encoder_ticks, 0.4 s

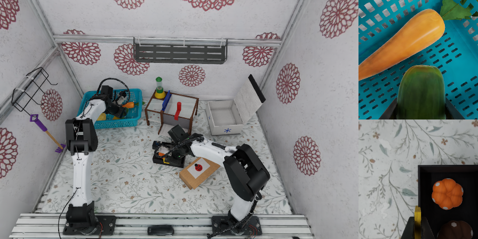R joints 40 101 65 -30 -19 -34, 271 -7 72, 10 50 -86, 98 -20 0, 7. L joints 2 147 128 -43 11 25, 605 288 36, 47 -19 -86, -44 -90 -4, 47. Camera -147 -51 881, 64 -1 -77, 0 -100 2
2499,3193,2784,1708,1827,1658,7,2070,3719,3500,1557,2173,2329,47

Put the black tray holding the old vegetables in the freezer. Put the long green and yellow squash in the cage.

2473,3091,2908,1515,1830,1675,0,2072,3618,3496,1491,2169,2327,30
